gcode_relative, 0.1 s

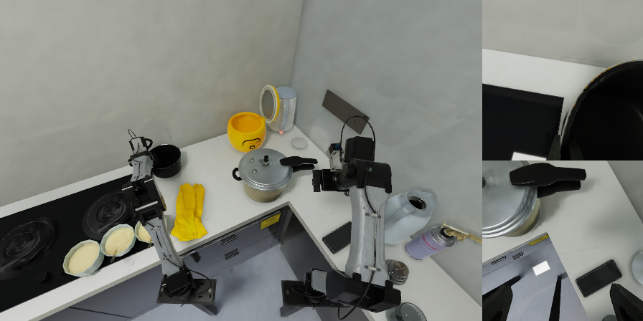R 275 -267 318, 51 1 -86, 1 -100 -1, 92. L 544 519 105, 55 39 -74, 59 -80 1, 8. Camera -128 5 893, 66 3 -75, 2 -100 -2

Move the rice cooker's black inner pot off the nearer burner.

T2 G91 G1 X0.0 Y0.0 Z0.0 A0.0 B0.0 C0.0 S0.0
